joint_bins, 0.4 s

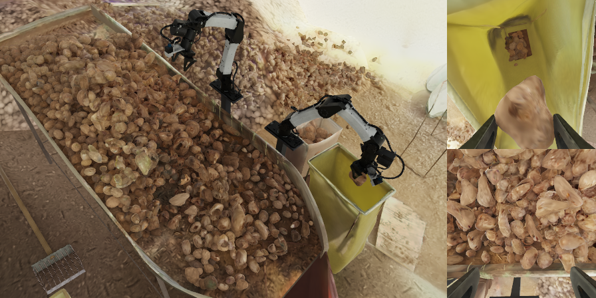R joints -13 76 98 -83 -6 -10, 275 -276 312, 48 -1 -87, -2 -100 0, 94. L joints 101 129 100 -61 1 28, -81 655 17, 2 1 -100, 96 -29 2, 60. Camera 1114 997 1516, -42 -47 -78, -75 66 0

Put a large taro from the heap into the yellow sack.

128 128 128 128 128 128 255 129 130 126 132 127 128 227
